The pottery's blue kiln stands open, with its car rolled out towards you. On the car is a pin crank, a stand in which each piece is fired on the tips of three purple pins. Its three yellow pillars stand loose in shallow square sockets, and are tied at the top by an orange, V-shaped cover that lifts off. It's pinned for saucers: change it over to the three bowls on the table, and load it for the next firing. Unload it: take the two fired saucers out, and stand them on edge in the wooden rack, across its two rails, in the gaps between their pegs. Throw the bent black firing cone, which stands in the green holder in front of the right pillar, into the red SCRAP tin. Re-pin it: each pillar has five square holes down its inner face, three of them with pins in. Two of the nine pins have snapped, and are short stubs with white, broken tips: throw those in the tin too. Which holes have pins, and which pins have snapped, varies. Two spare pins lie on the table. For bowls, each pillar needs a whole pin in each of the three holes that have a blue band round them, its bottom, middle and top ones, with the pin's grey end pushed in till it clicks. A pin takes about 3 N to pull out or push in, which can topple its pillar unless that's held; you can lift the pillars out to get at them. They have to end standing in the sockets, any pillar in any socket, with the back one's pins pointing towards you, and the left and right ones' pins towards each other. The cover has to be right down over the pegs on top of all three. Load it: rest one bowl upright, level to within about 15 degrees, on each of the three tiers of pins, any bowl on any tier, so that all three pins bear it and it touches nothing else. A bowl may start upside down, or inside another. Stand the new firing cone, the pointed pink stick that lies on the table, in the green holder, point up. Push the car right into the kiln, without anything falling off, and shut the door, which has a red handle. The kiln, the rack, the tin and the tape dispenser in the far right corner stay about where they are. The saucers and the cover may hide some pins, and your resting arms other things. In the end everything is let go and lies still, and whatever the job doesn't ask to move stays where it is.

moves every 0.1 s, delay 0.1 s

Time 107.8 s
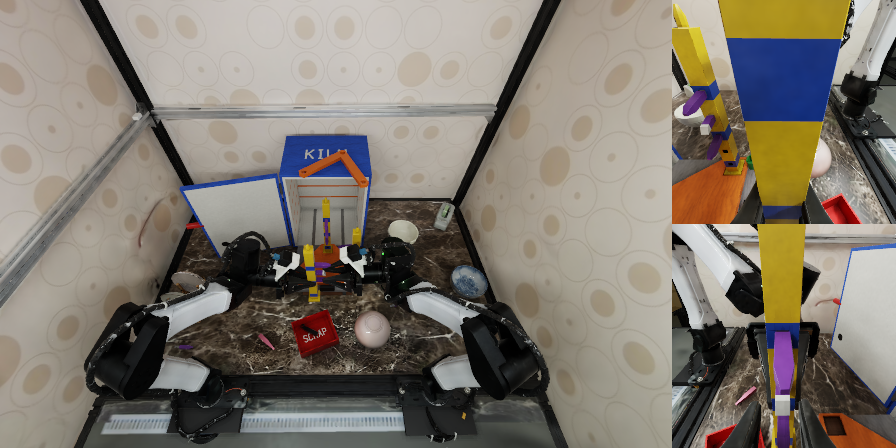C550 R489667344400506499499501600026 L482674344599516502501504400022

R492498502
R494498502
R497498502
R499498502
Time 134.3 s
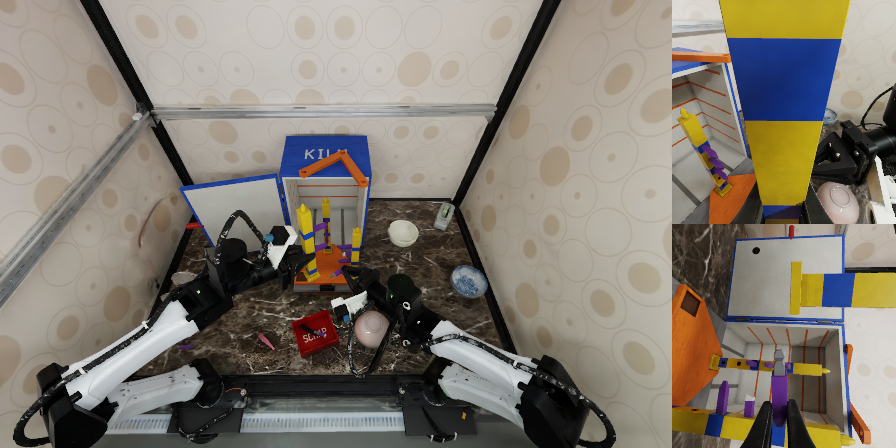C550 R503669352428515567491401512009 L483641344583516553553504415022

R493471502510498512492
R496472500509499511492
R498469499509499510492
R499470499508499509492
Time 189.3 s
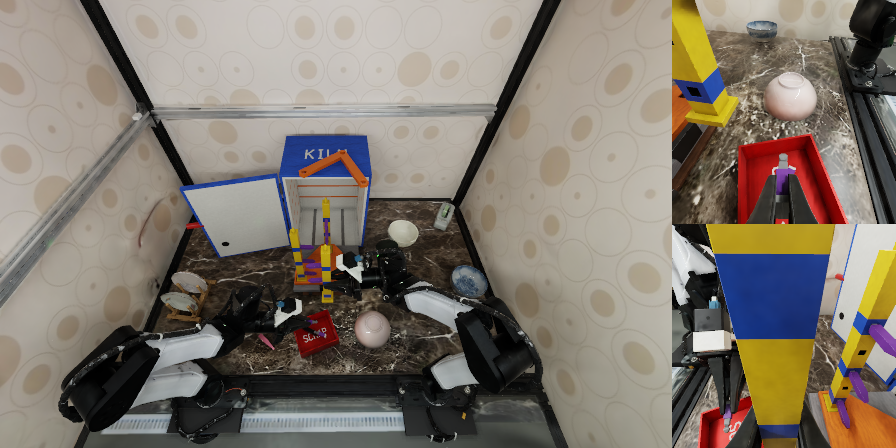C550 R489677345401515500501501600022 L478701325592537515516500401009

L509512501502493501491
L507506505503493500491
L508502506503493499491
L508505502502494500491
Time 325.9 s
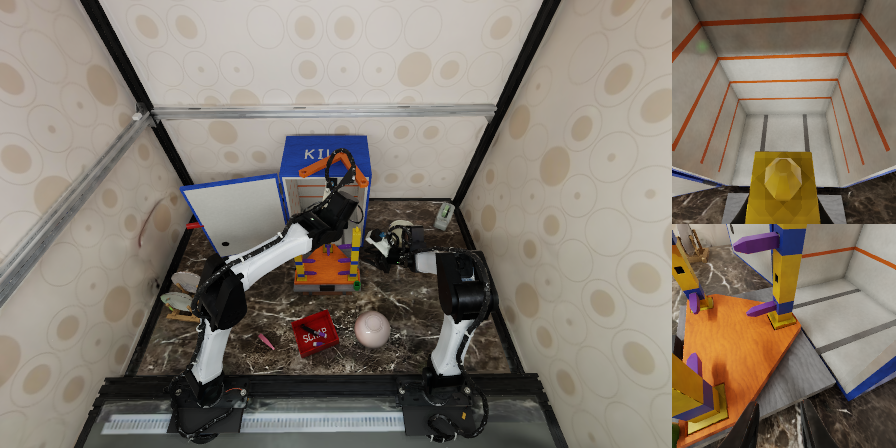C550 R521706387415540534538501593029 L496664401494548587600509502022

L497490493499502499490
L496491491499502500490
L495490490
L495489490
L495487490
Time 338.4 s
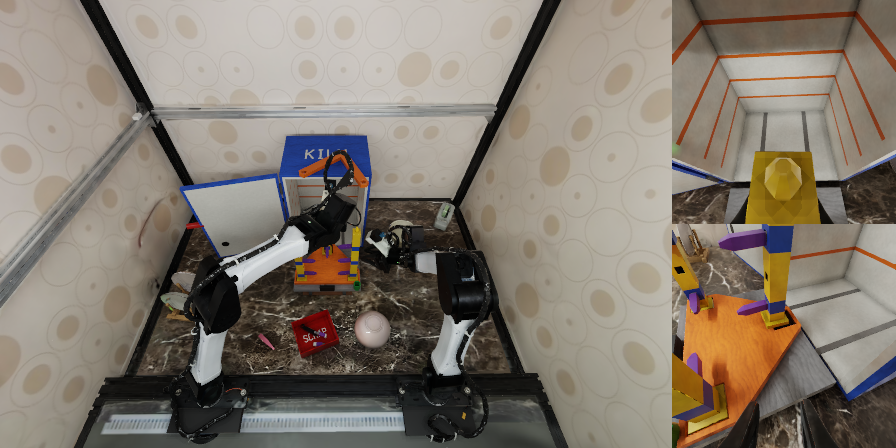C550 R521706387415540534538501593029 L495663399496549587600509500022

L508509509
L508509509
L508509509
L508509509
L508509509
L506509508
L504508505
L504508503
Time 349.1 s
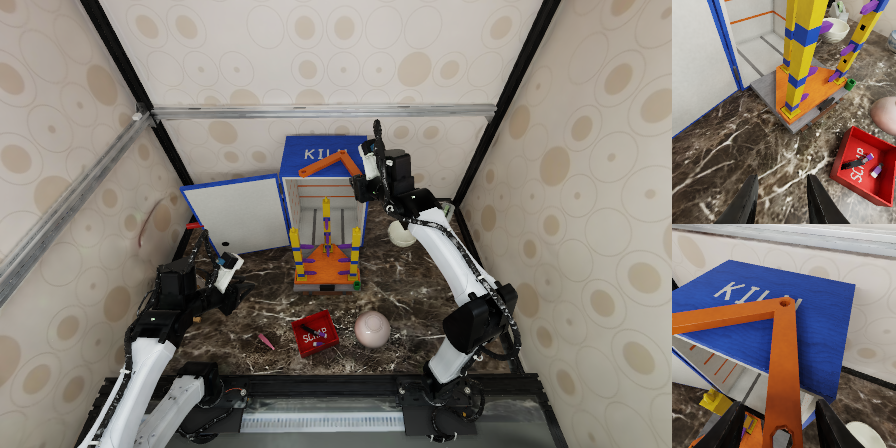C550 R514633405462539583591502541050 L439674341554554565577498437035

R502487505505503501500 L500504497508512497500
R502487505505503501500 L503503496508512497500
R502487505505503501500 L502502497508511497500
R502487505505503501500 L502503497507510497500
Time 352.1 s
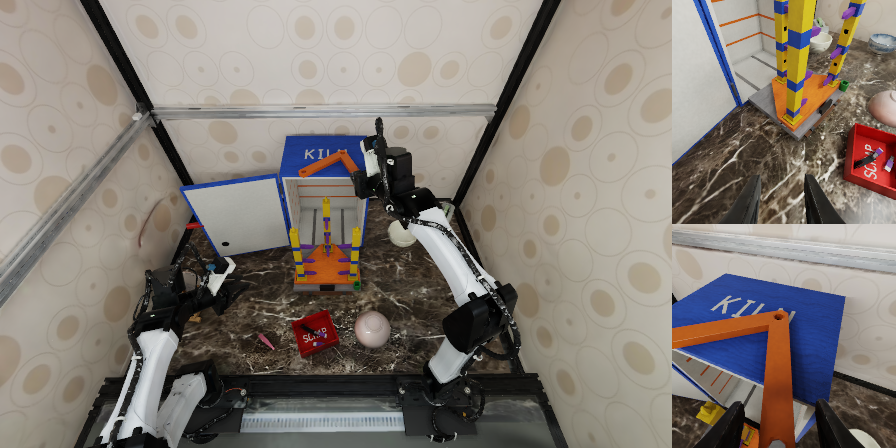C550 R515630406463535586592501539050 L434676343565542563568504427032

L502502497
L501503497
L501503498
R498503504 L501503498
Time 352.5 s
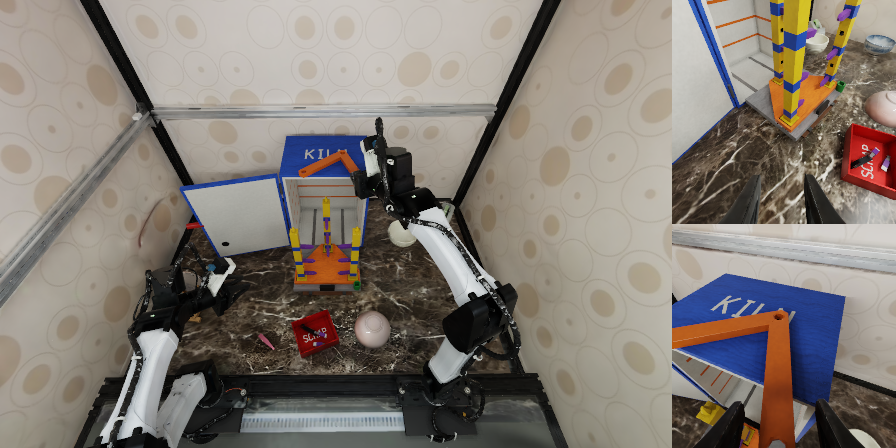C550 R515630406463535586592501539050 L435676343566542562567504426032

R496506508 L500503498
R496506507 L500503498
R495510509 L501503498
R495510510 L500503498
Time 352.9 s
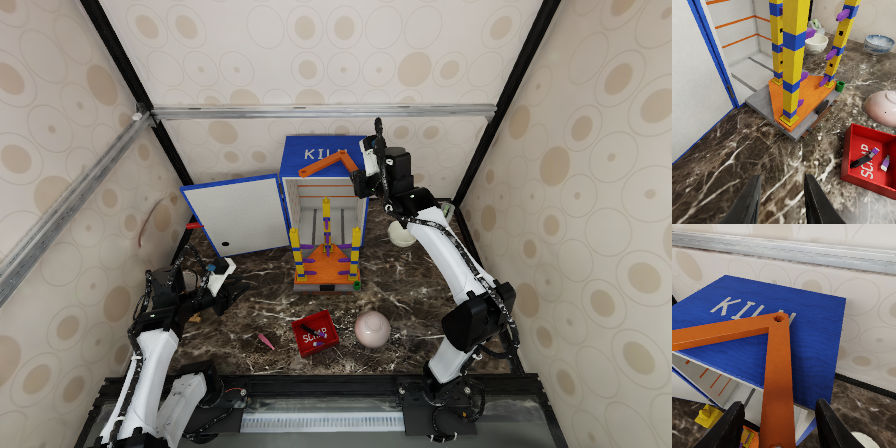C550 R514631407463534586592501539050 L435676343566542562567504426032

R495510510 L500503499
R495511510 L500503498
R495510510 L500503498
R495509509 L500502498
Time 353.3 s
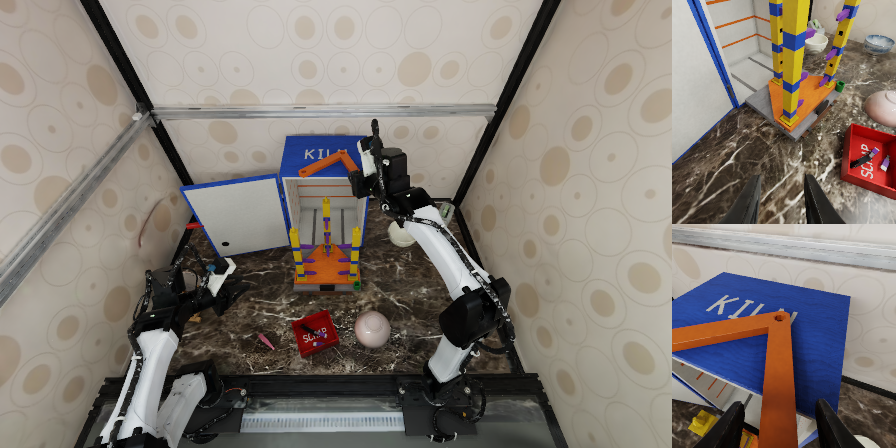C550 R513633410463535586592501539050 L435676343566542562567504426032

R495508509 L500503499
R497506506 L500503499
R498504505 L500503498
R499502503 L500502498
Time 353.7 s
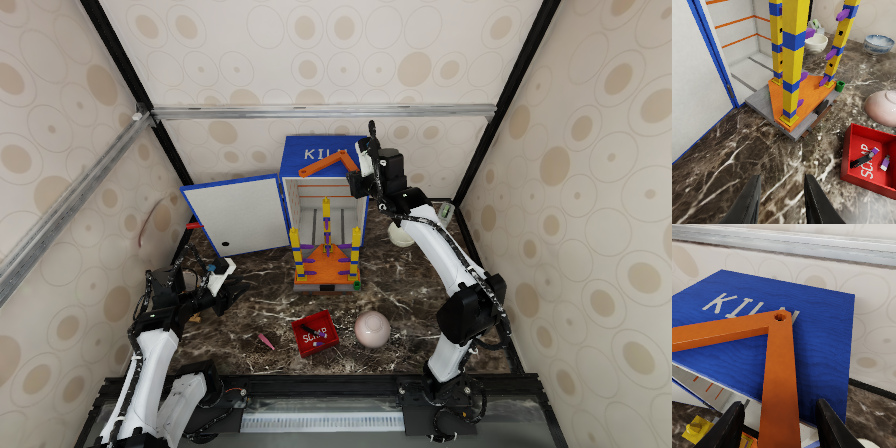C550 R512634411463535586592501539050 L435676343566542562567504426032

R499502503 L500502499
R499503503 L500503499
R499502503 L500503499
R499503503 L500502498
R499503503 L500502498
R499503503 L500502498
R499503503 L500503499
R499503503 L500503499
R499503503 L500502499
R499503502 L500502499
R500502501 L500502499
L500502499
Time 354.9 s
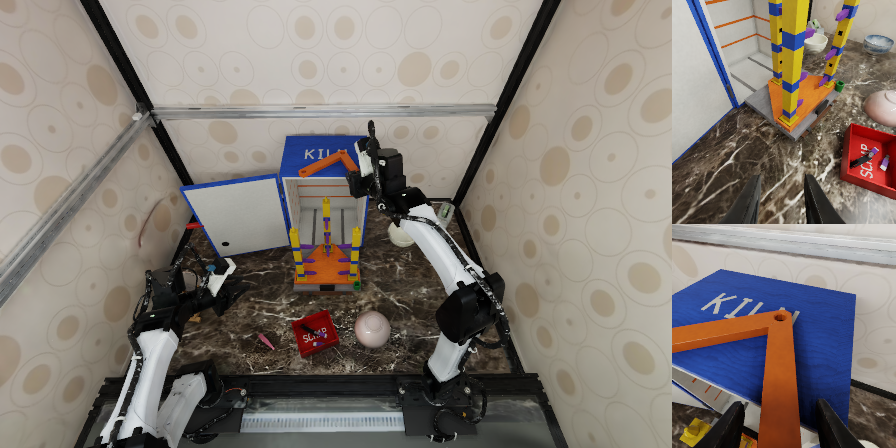C550 R512635412463535586592501539050 L435676343566542562567504426032

L500502499
L500502499
L500502499
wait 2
R500500500500500499460
R500500500500500499460
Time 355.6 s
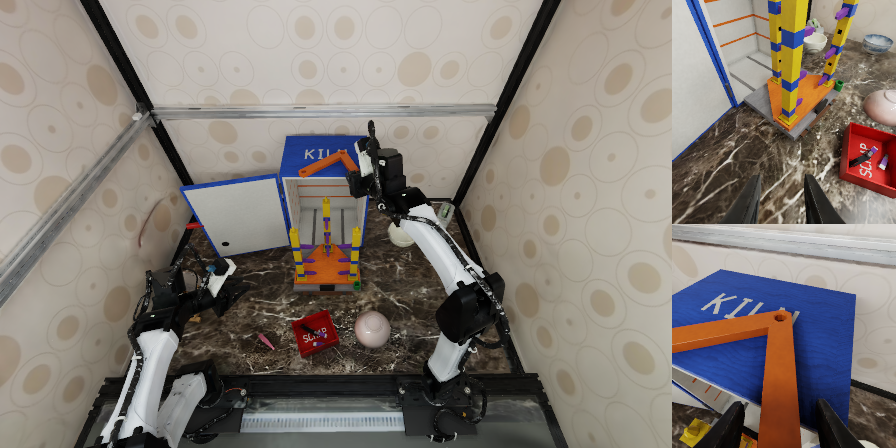C550 R512635412463535586592501539041 L435677342567542562567503426032

R500500500500500500468
R500500500500500500475
R500500500500500499475
R500500500500500499475
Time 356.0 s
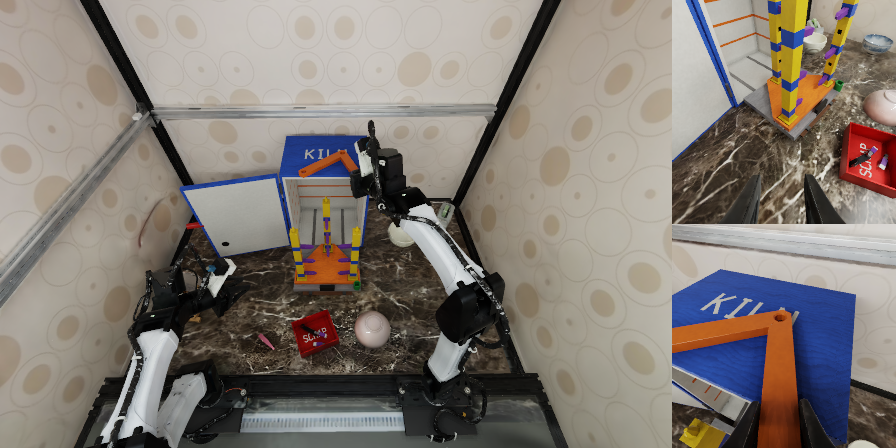C550 R512635412463535586592501538026 L435677342567542562567503426032

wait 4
R500493500
R500485499
R499480496500499500490
R498477491501497500490
R494482477500493500490
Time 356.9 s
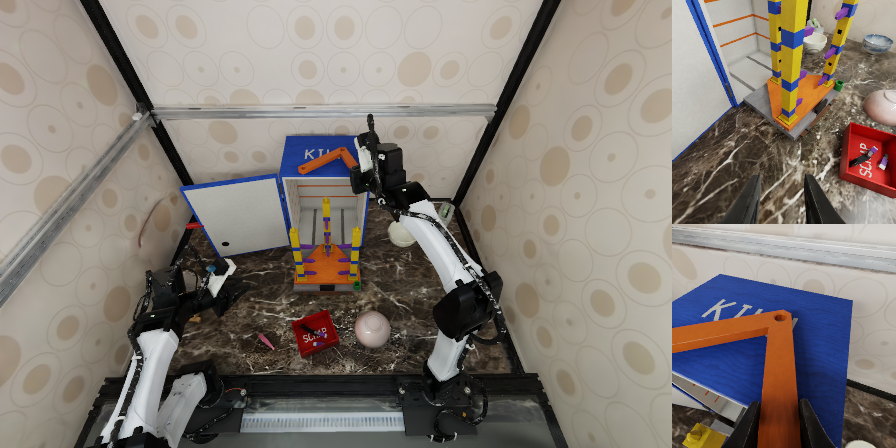C550 R512632413464536586593501538026 L435677342567542562567503426032

R490487467500489500490
R487491455500485500490
R486486446502482501490
R489483454503485502490
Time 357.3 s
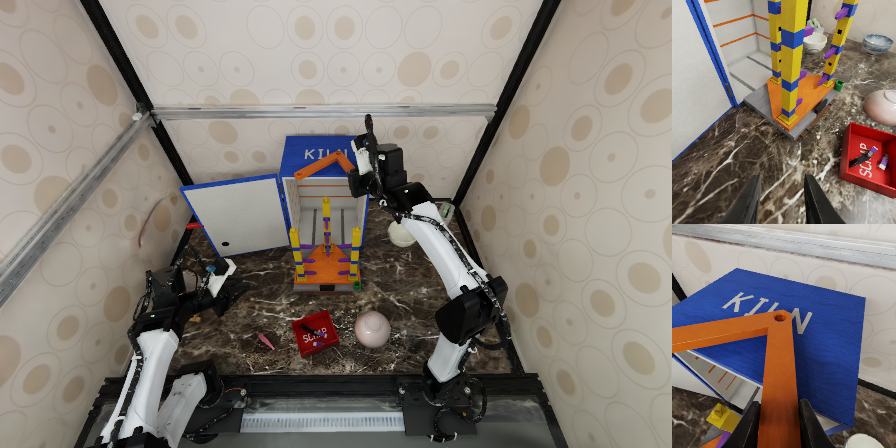C550 R510631408460538583590501543026 L435677342567542562567503426032

R489485455503485503490
R489493455502486502490
R491506454501488501490
R493509455502491502490
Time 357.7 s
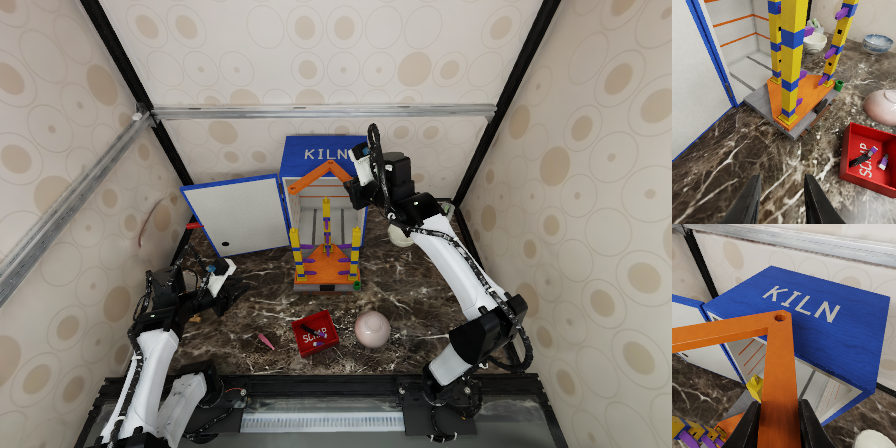C550 R507629395450537578584501554026 L435677342567542562567503426032

R496502469504494502490
R498502481505496503490
R499502491506498504490
R500505493505498503490
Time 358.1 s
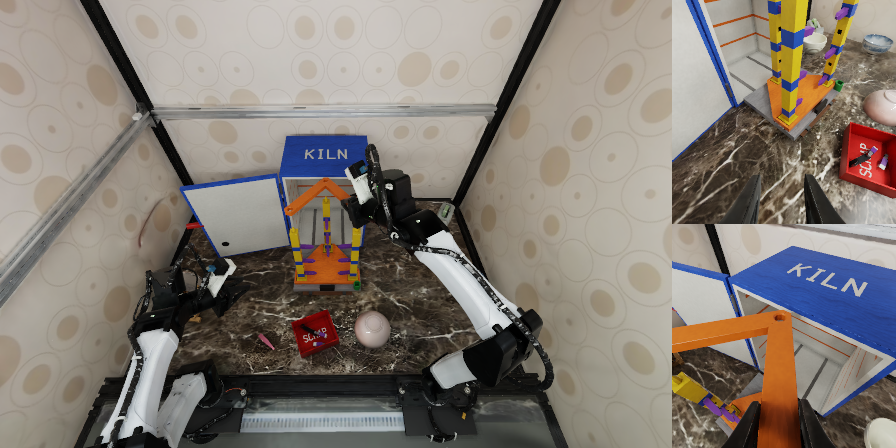C550 R505636384445540573581502559026 L435677342567542562567503426032

R500504494505498503490
R500498495507498504490
R500496495507498504490
R500492495507498504490
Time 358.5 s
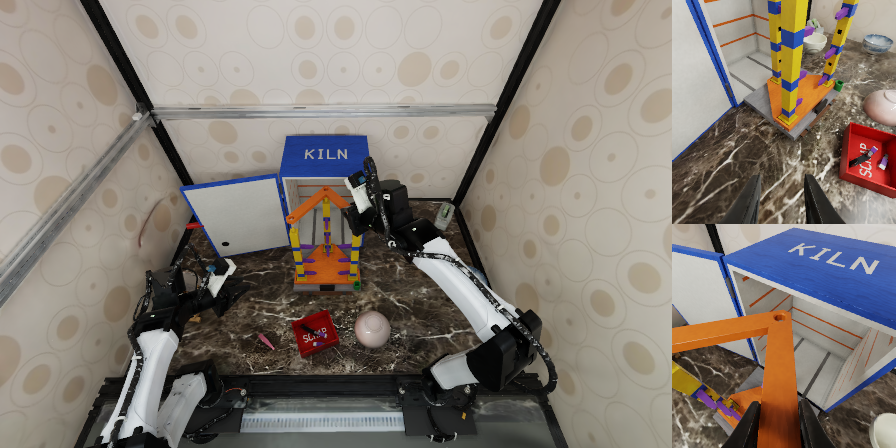C550 R505642383445542573580502559026 L435677342567542562567503426032

R500490496507498504490
R500491495507498504490
R500494495506498504490
R500495495506498504490
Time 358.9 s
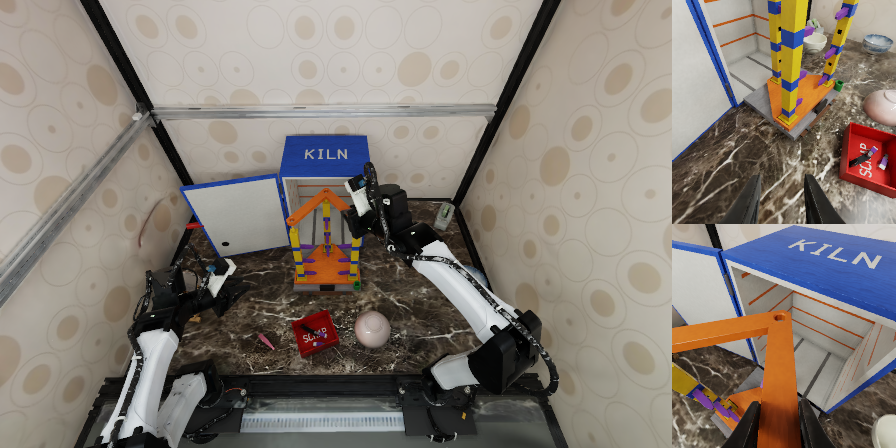C550 R505645383445541573580502559026 L435677342567542562567503426032

R500493495505498504490
R500489494505498503490
R501486494506498504490
R501486494506498504490
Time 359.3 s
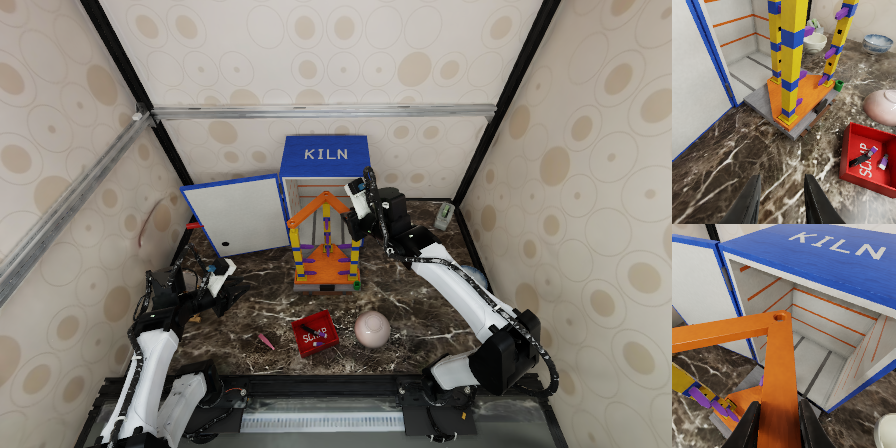C550 R505647383445541573580502559026 L435677342567542562567503426032

R501486494505498503490
R500487495505498503490
R500487495505498503490
R500487495505498503490
R500487495505498503490
R500487495505498503490
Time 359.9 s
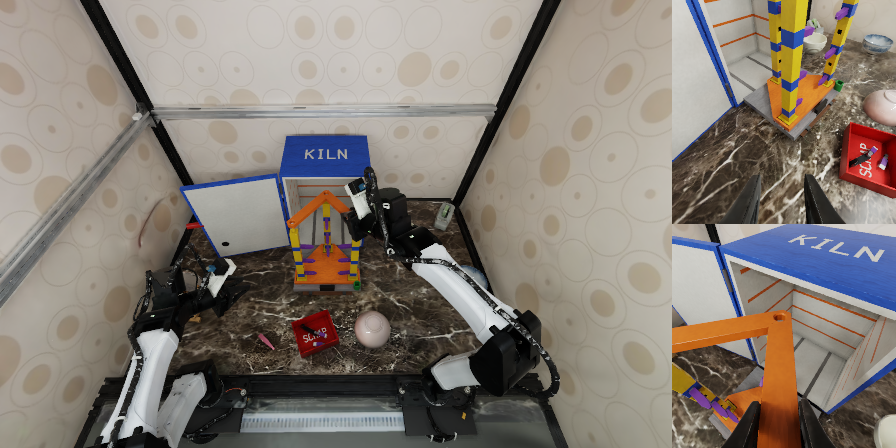C550 R505647383445540573580502559026 L435677342567542562567503426032

R500489495504498503490
R500493496503498502490
R499497498
hold
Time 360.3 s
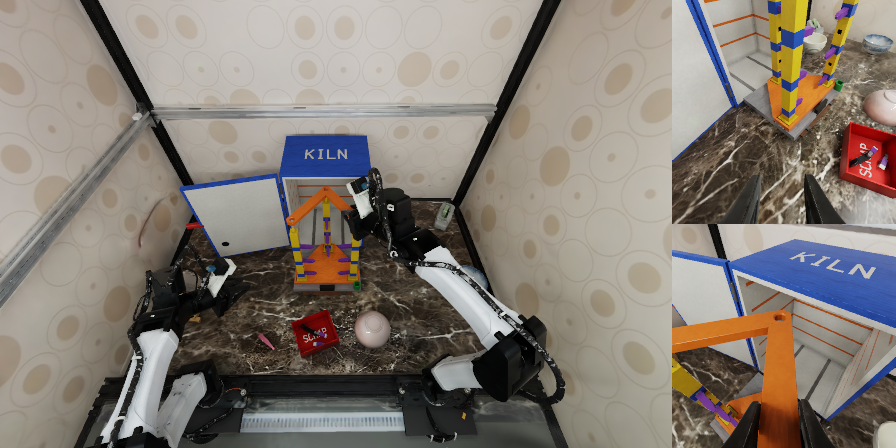C550 R505643382443535575580501560026 L435677342567542562567503426032

R499503500
R500503499
R500503500
R500503499
R500502500
R500502500
R500502500
R500502500
R500502500
R500502500
R500502500
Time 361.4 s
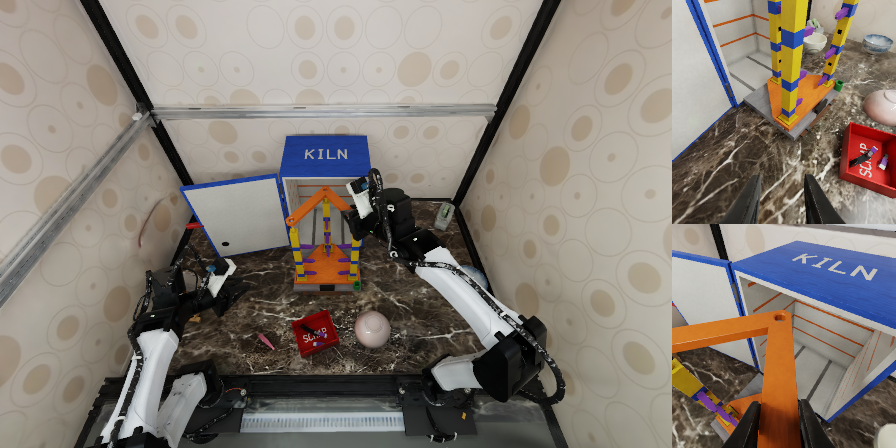C550 R505643382443535574579501561026 L435677342567542562567503426032

R500502500
R500502500
R501505500
R501508500
R501509500
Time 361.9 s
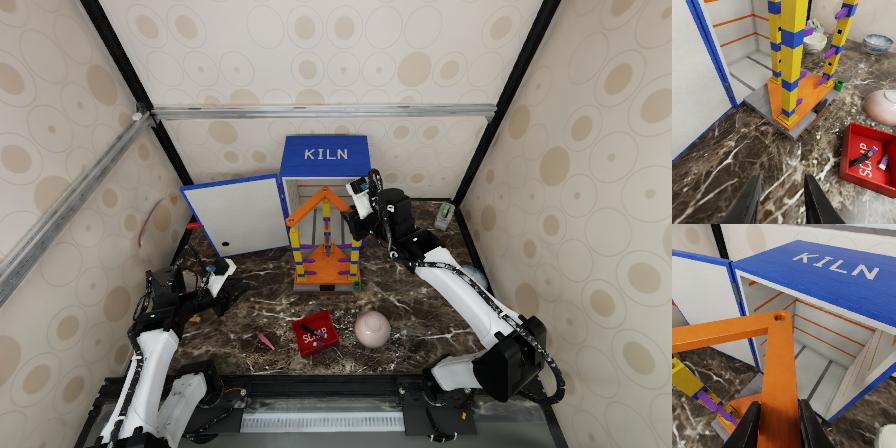C550 R504643382442535574579501561026 L435677342567542562567503426032

R501507500
R501504501502500502490
R501503501502500502490
R500504500
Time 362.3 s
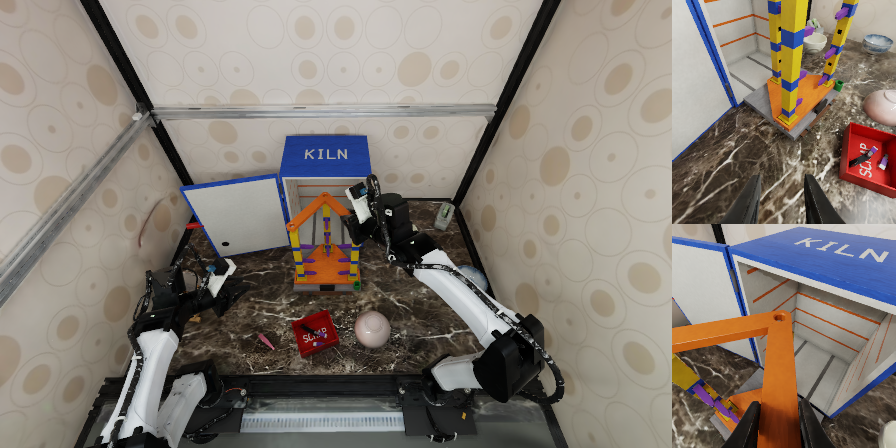C550 R504648382442536573579502561026 L435677342567542562567503426032

R500504500
R501505500
R501505500
R500504500
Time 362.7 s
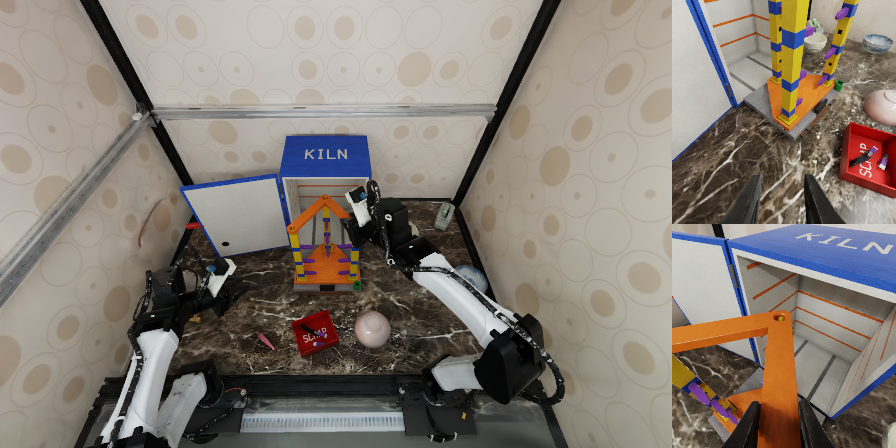C550 R504651382442535573579502561026 L435677342567542562567503426032

R500504500
R501504500
R501505500
R501504500
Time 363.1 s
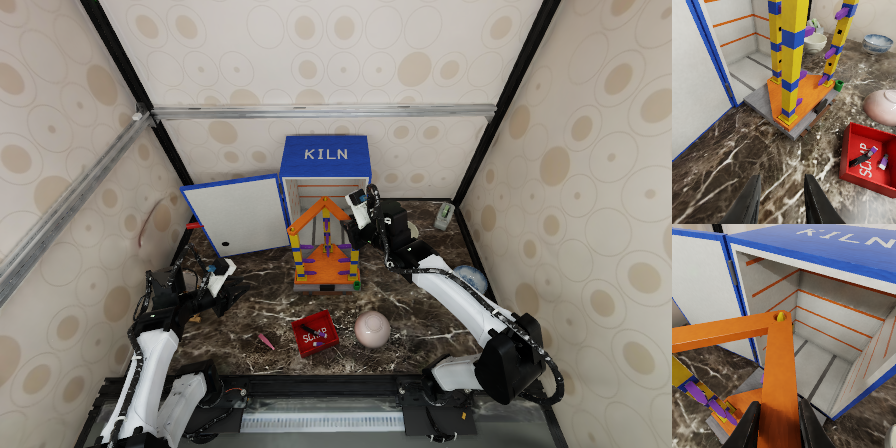C550 R504652382442535574579501561026 L435677342567542562567503426032

R501504500
R501505500
R501505500
R501505500
R501505500
R501505500
R501505499
R501505499
R501505499
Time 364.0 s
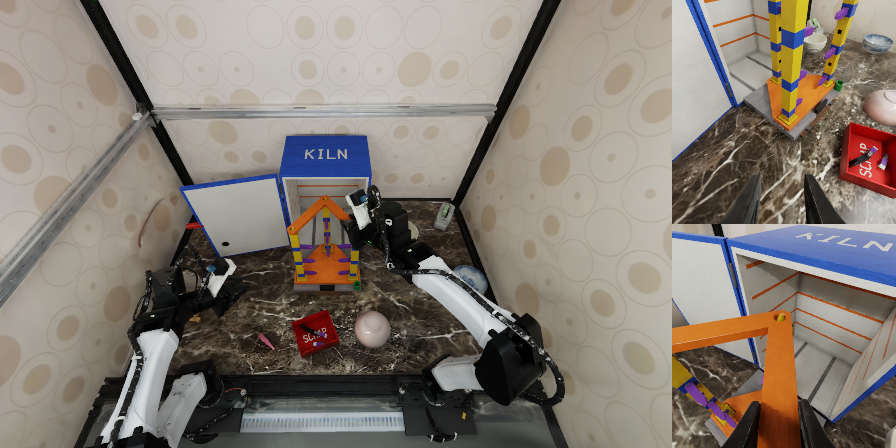C550 R504652382442533574579501561026 L435677342567542562567503426032

R501505499
R501505499
R501505499
R500505499
R500505499
R500505499
R500505499
R501505499
R500505499
R500505499
R500504499
R500505499
R500505499
R500505499
R500505499
R500503500499500499490
R500501500500500500490
R500501500500500500527
R499500500500500500527
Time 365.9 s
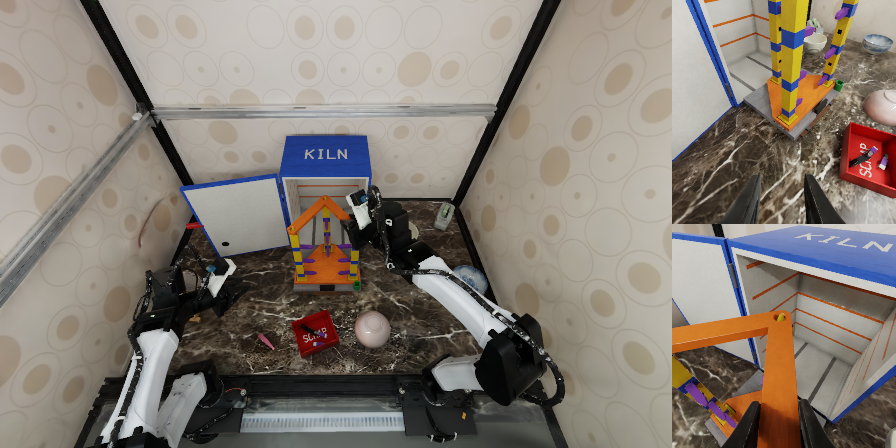C550 R504652382441533574579501562027 L435677342567542562567503426032

R500500500500500500523
R500497501
R500497501
R500498501
R500498501
R500498501
R500497501
R500497501
R500497501
R500497501
R500497501
R500497501
R500497501
R501497502
R501497502
R501497502
R500497501
R500498501
R500497501
R500497501
R500497501
R500497502
R501497502
R501497502
R500497501
R500497501
R500497501
R500497501
R500497501
R503490499
R505484496
R507478492
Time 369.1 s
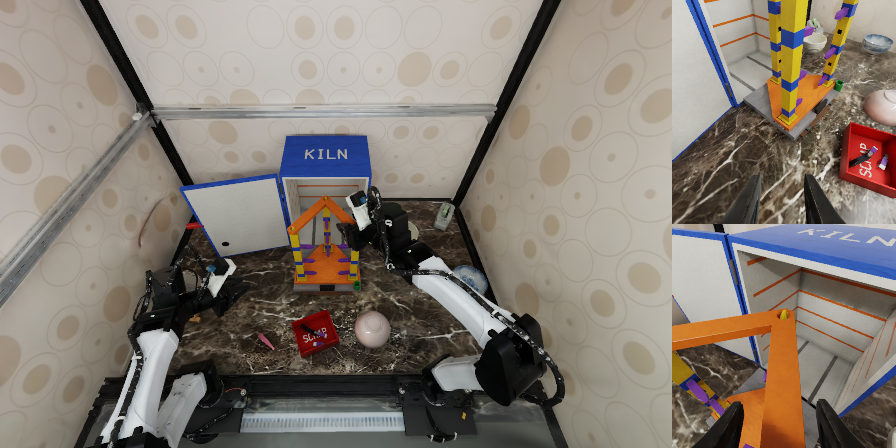C550 R504653381441534573578502562051 L435677342567542562567503426032

R509474489
R512475486
R514479485
R516485484
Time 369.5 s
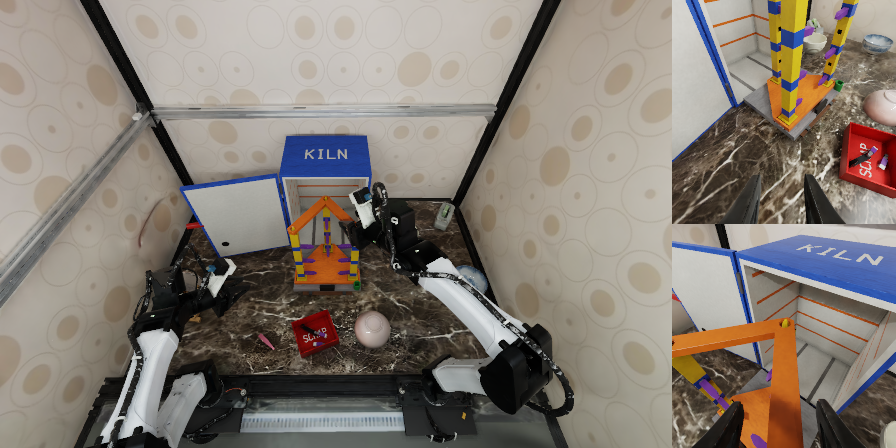C550 R506647378441532574578502562051 L435677342567542562567503426032

R517486484499500498500
R521489482499500496500
R525492480499499494500
R531498481499499490500
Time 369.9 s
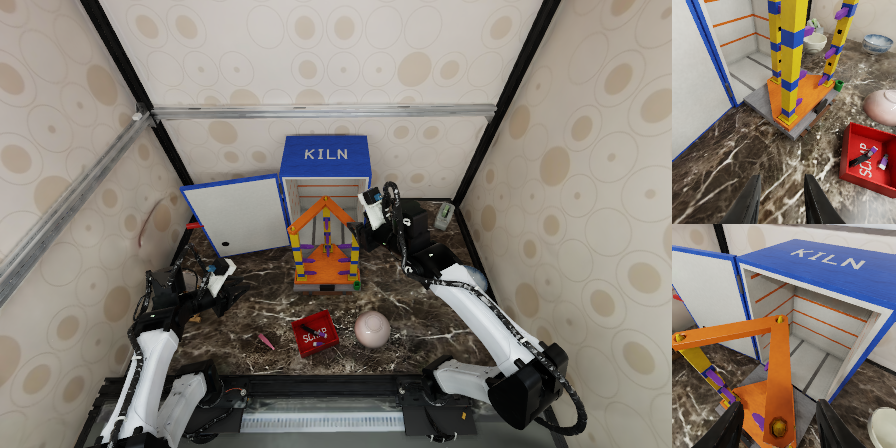C550 R511643374442533575579502561051 L435677342567542562567503426032

R535502482499498486500
R538509486499497481500
R540515489498496478500
R529514491498495481500
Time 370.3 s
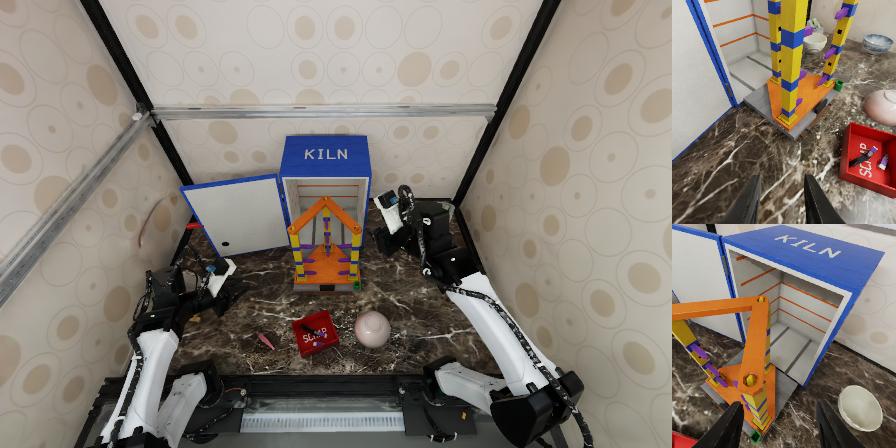C550 R525643370449541576580491559051 L435677342567542562567503426032

R527518493497493480500
R528521495497492478500
R530527503496492475500
R527534510494490474500
